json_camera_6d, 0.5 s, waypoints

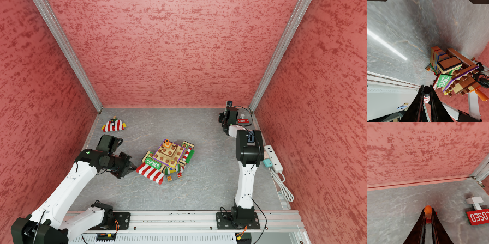R 285 -59 1109, 8 -42 90, 99 9 -5, 10. L -237 220 776, 46 39 80, 41 -89 20, 11. Camera 893, 1 -63 -77
{"right": {"position": [0.285, -0.059, 1.109], "rotation": [0.063, -0.903, -0.424, 0.995, 0.092, -0.049], "gripper": 0.010}, "left": {"position": [-0.237, 0.220, 0.776], "rotation": [-0.790, -0.237, 0.565, 0.409, -0.890, 0.200], "gripper": 0.011}}

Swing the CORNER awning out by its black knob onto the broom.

{"right": {"position": [0.240, -0.075, 1.065], "rotation": [0.060, -0.936, -0.346, 0.991, 0.098, -0.093], "gripper": 0.000}, "left": {"position": [-0.237, 0.220, 0.776], "rotation": [-0.792, -0.232, 0.564, 0.406, -0.891, 0.203], "gripper": 0.000}}
